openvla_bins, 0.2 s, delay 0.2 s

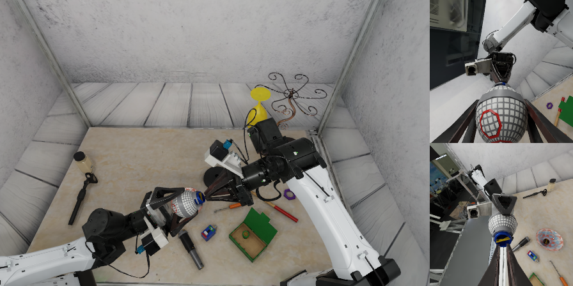R -10 121 575, -88 43 20, -4 -49 87, 12. L -69 143 588, 90 -41 -16, 44 83 35, 64. Camera 895, -1 -66 -75

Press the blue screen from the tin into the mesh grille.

125 129 129 128 128 128 29 128 128 128 128 128 128 142
